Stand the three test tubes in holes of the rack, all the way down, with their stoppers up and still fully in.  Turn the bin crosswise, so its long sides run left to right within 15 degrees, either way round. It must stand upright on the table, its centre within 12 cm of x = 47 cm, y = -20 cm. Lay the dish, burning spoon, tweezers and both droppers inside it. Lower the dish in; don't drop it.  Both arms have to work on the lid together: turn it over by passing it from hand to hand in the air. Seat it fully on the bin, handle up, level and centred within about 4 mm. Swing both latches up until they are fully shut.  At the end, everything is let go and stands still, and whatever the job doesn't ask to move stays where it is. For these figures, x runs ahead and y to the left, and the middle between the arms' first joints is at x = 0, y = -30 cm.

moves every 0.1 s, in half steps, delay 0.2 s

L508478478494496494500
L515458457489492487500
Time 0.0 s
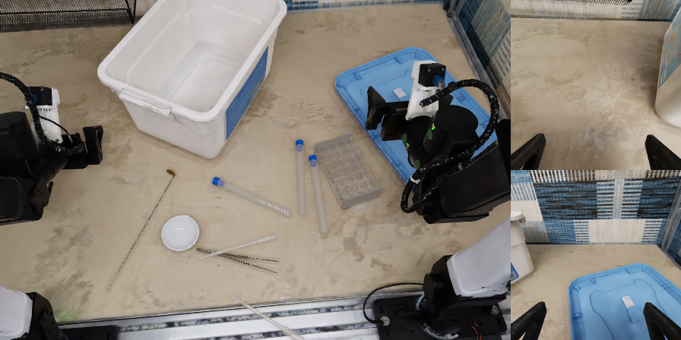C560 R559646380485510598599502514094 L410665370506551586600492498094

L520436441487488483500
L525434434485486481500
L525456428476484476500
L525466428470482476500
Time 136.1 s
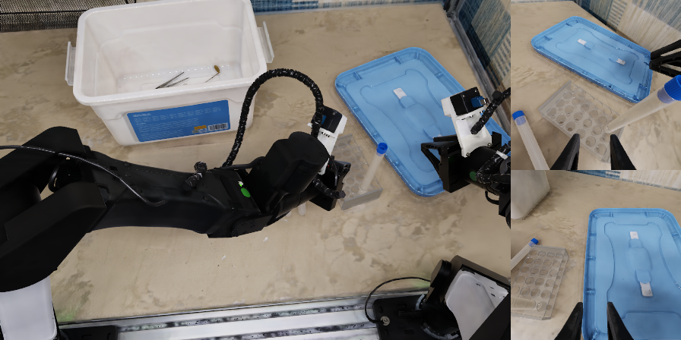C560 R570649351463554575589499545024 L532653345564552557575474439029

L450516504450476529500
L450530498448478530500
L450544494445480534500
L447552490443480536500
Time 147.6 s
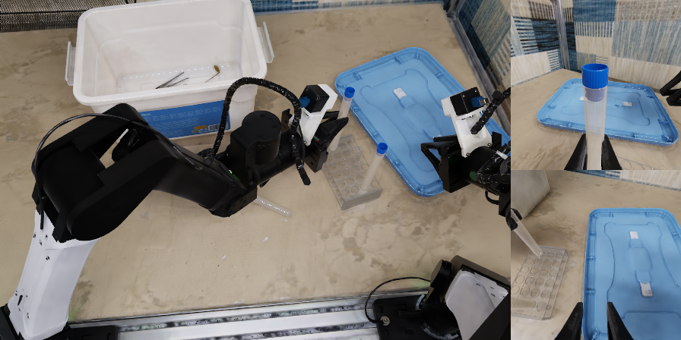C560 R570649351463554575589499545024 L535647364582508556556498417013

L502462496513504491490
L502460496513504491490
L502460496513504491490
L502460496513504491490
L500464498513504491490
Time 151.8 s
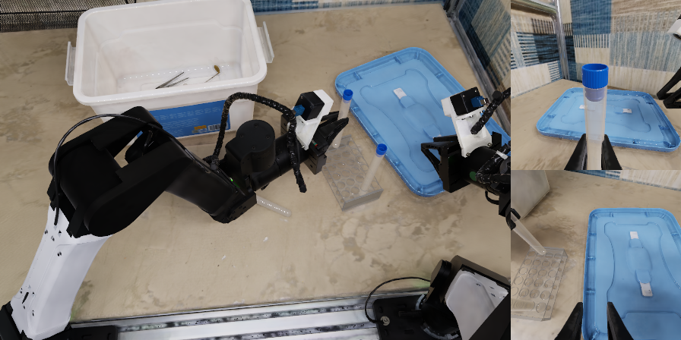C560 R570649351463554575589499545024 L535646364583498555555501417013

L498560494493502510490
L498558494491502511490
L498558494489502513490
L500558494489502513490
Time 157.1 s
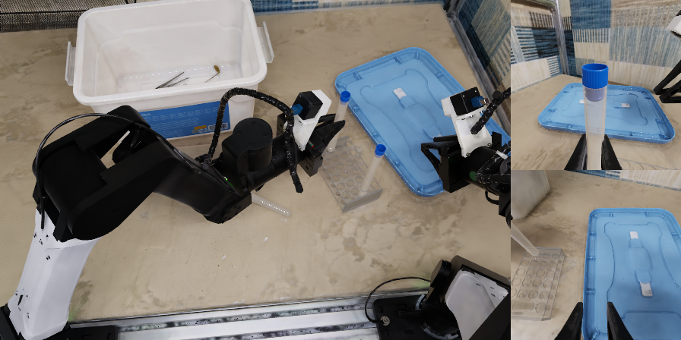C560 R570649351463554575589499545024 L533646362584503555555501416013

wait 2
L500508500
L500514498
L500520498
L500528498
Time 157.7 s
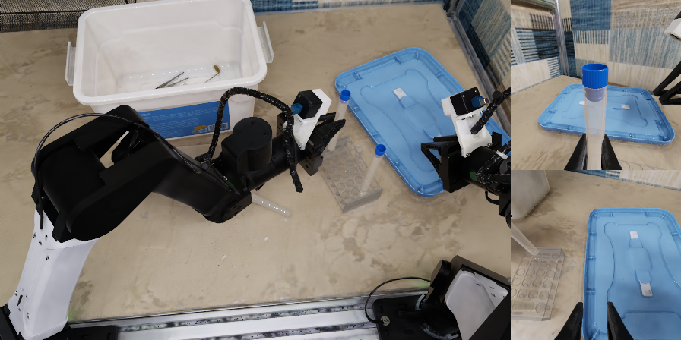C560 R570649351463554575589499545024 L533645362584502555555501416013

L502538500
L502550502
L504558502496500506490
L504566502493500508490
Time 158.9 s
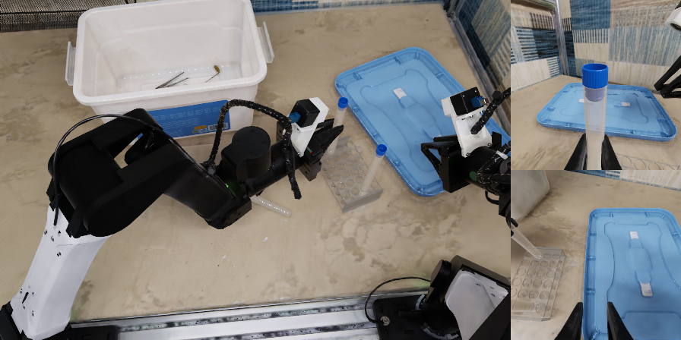C560 R570649351463554575589499545024 L533649362584500555555501416013

L504534504
L504518504
L502502504
L500504502
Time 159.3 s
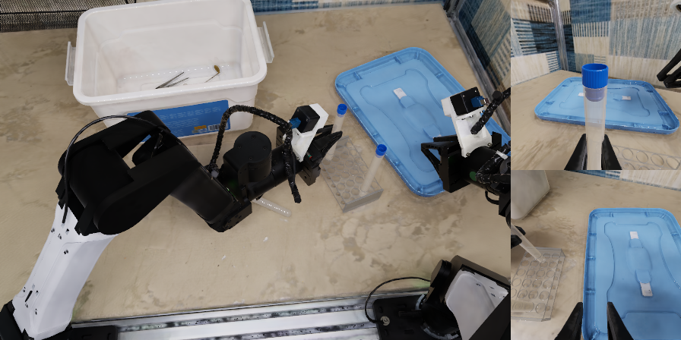C560 R570649351463554575589499545024 L534653362584502555555501416013

L500504502
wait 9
L500504500500500502517
L500502500500500502517
L500502500500500502515
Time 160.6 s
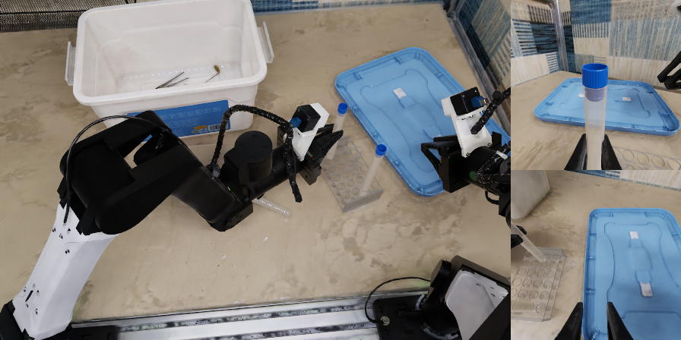C560 R570649351463554575589499545024 L534653362584501555555500416014

hold
hold
hold
L479484484
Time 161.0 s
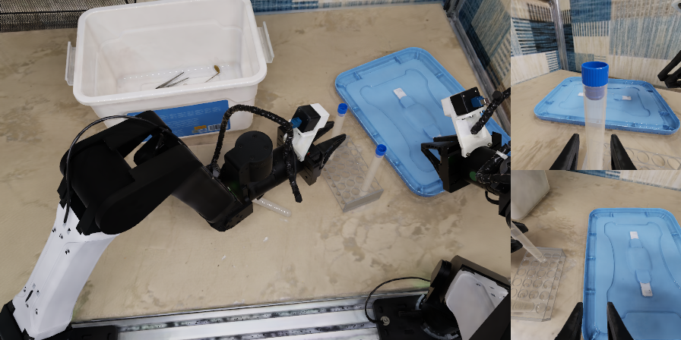C560 R570649351463554575589499545024 L534654362584502555555500416030

L456470469
L441456456
L439430458494492494500
L444414466489482487500
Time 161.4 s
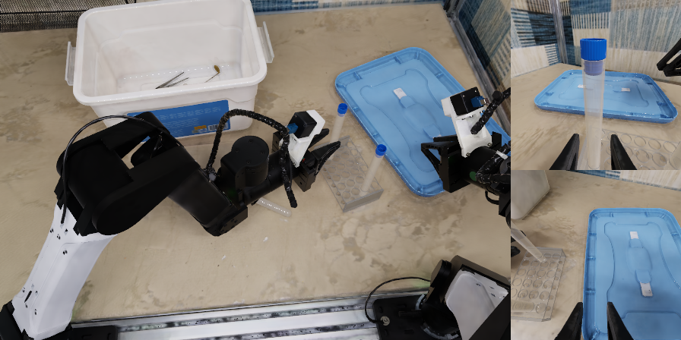C560 R570649351463554575589499545024 L530658359583508555555500416030

L451436479479472488500
L461468485469466492500
L467496490460464495500
L462508493456460497500
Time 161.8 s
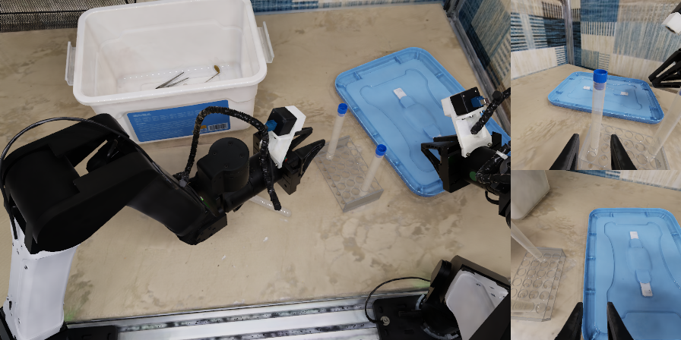C560 R570649351463554575589499545024 L523648355580507559559495420030

L458508495454458497500
L456506495456458497500
L456508495456458497500
L456508495456458497500
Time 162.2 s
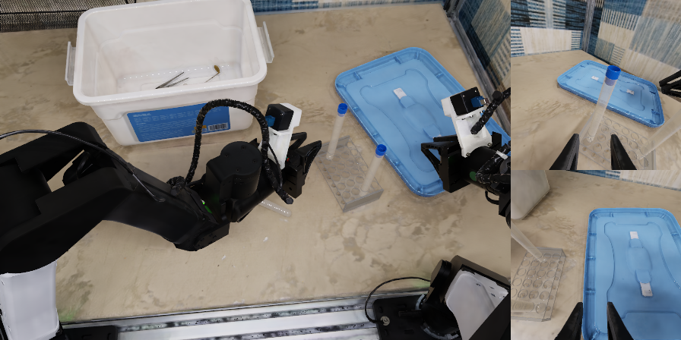C560 R570649351463554575589499545024 L520648353570520569572477434030

L458504497456456497500
L460496495458456495500
L460494493458456495500
L459498491458458497500
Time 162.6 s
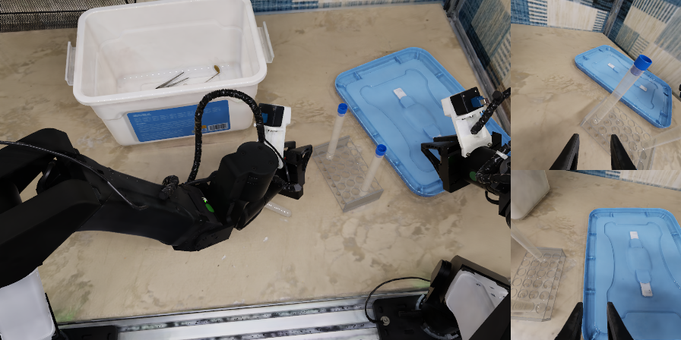C560 R570649351463554575589499545024 L516651352557535574582465454030

L455502489458458499500
L453504487458458501500
L453504485458458501500
L451502483458458501500
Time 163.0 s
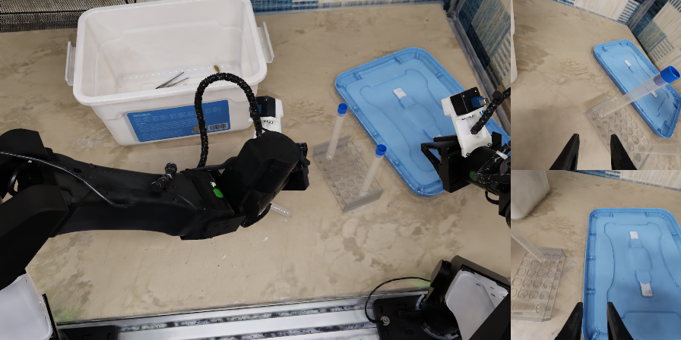C560 R570649351463554575589499545024 L513652352544550575587455478030

L449502480460458503500
L447506478458458503500
L445510478458458505500
L446516476457460507500
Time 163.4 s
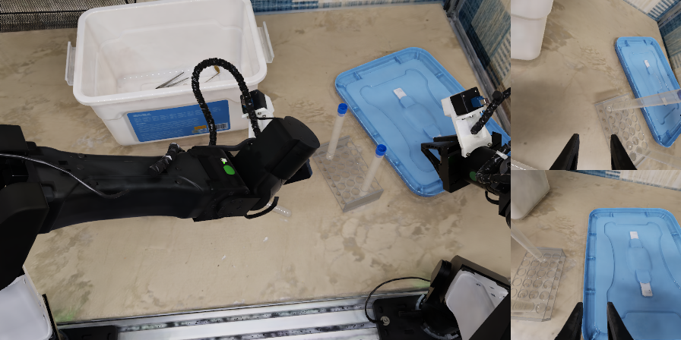C560 R570649351463554575589499545024 L510652351533564569587451504030

L446528474453460509500
L444538472451462511500
L442540472449462510500
L440536470449462510500
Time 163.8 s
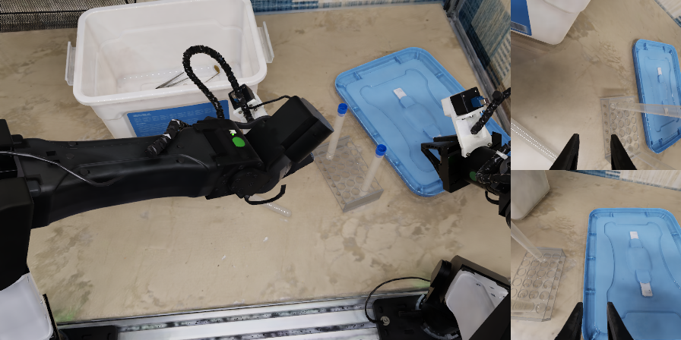C560 R570649351463554575589499545024 L508650349524575562583451528030

L444532468449462510500
L444530466449464510500
L445530462449464510500
L443528460447464510500
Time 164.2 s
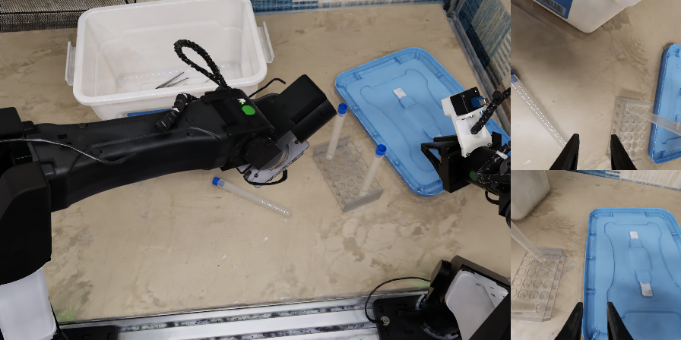C560 R570649351463554575589499545024 L504652348515587548575459552030

L445526458447464510500
L445524458447464510500
L445528456447464510500
L445530454445464510500
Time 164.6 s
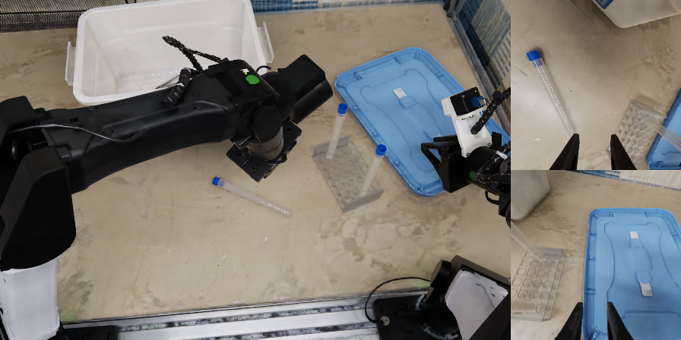C560 R570649351463554575589499545024 L500654346510595530564470571030

L451540456455472511500
L459546459463480511500
L465546459473488512500
L468546464477492512500
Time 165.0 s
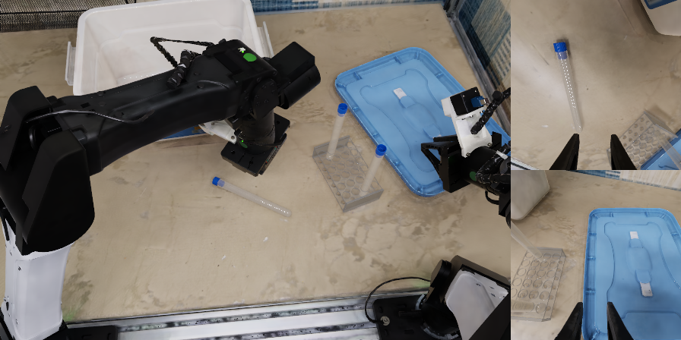C560 R570649351463554575589499545024 L497657345509599514551484584030

L466544466479492513500
L468542472483494513500
L468540476483494513500
L468540476485494513500
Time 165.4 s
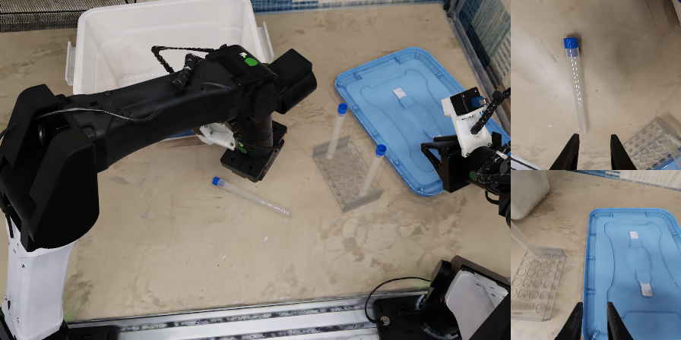C560 R570649351463554575590499545024 L496661343508599508548489587030

L468540476483494513500
L468534476485494513500
L470528476487496513500
L468522476487496513500
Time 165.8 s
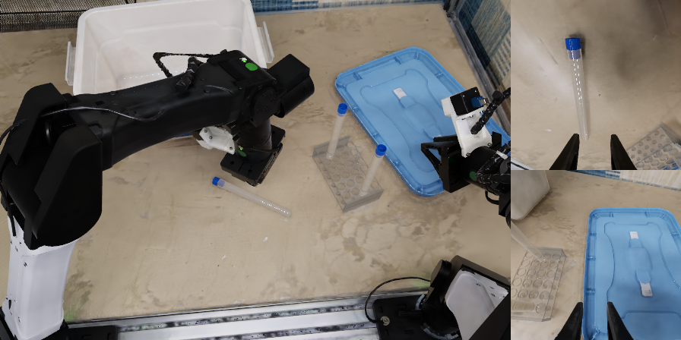C560 R570649351463554575590499545024 L496664343508599506547491588030

L468520474487496513500
L468522474487496513500
L468520474487498513500
L469516478489498513500
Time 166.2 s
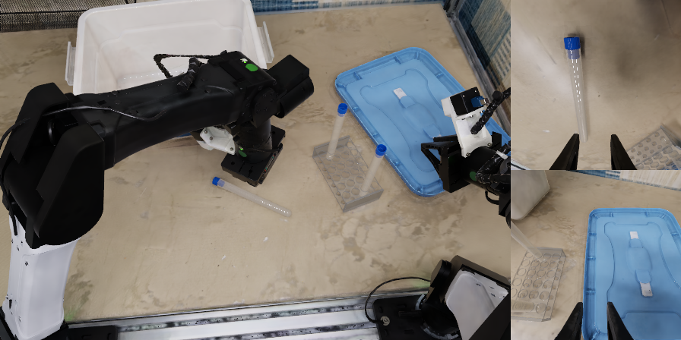C560 R570649351463554575590499545024 L496665343509599506546491588030

L477510482491498509500
L485506489496500506500
L490504493
L496500498
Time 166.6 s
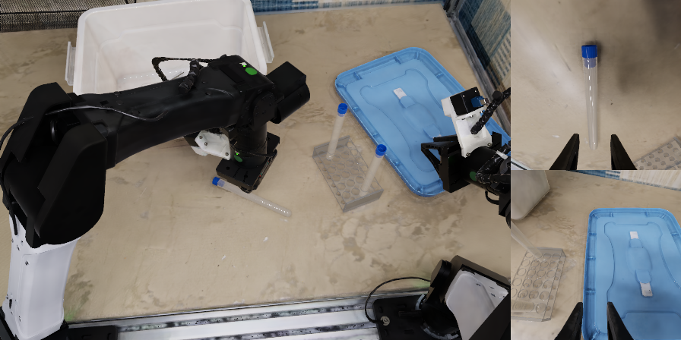C560 R570649351463554575590499545024 L493667340504600501546497589030

hold
L502496502
L502496502
L502496502
L502496502
hold
L502496502
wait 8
L502518502500498500500
L502534504
L502546504
L498544502
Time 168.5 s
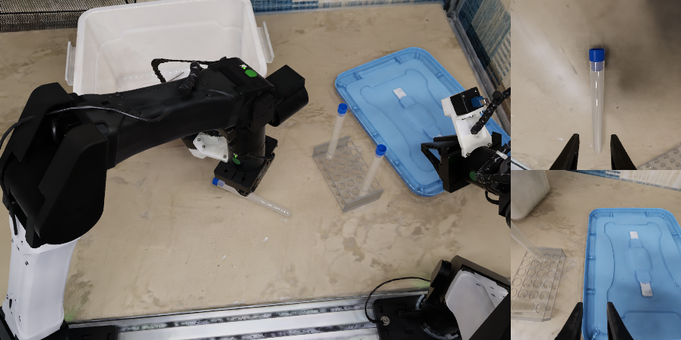C560 R570649351463554575590499545024 L492667339503600501546498589030

L500546502
L502546502
L500546500
L500546500
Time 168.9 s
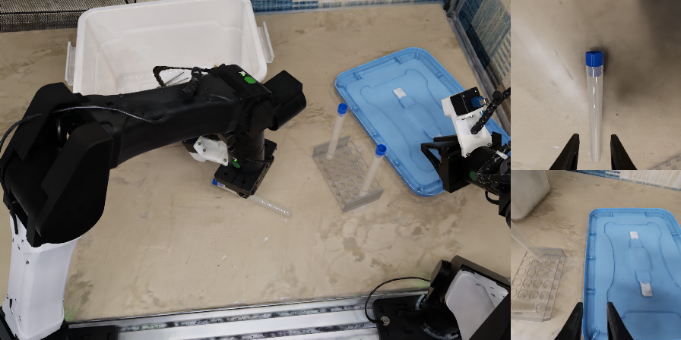C560 R570649351463554575590499545024 L492671340504600501545497589030

L498542500498498502500
L500542500
L498542498
L498538498
